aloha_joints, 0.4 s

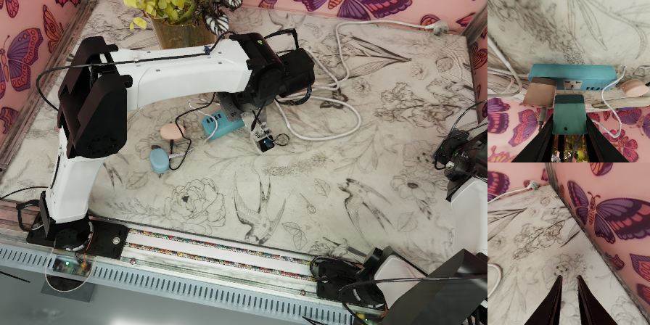R joints -28 61 32 -12 1 0, 281 -450 121, 67 -35 -65, -46 -89 0, 24. L joints -53 124 106 -71 -32 88, 328 22 98, 44 31 -84, -62 78 -4, 40. Camera -102 -69 700, 43 7 -90, 17 -98 0
[-0.928, 2.172, 1.843, -1.235, -0.567, 1.538, 0.43, -0.480, 1.069, 0.561, -0.206, 0.012, -0.004, 0.25]

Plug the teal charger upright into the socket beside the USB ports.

[-0.921, 2.199, 1.852, -1.244, -0.569, 1.546, 0.00, -0.480, 1.069, 0.561, -0.206, 0.012, -0.004, 0.26]
